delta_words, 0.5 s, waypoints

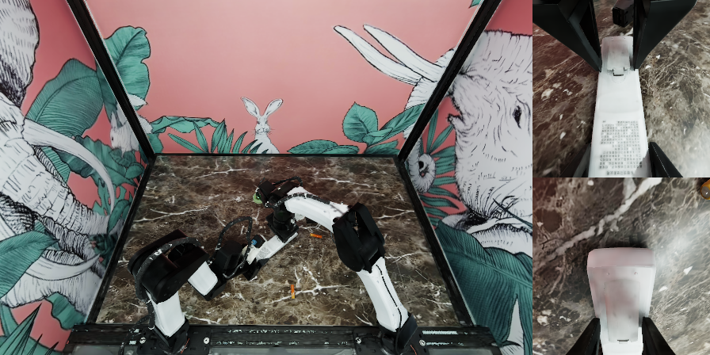R 51 868 442, 0 100 -3, 63 -2 -78, 36. L -19 887 380, 64 54 54, 64 1 -77, 48. Camera 903, 0 77 63, 100 0 0

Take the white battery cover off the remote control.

R right 1 down 6 near 3 ccw 1 tipright 1 close 17 L left 2 down 7 near 2 tipnear 2 tipleft 1 close 44
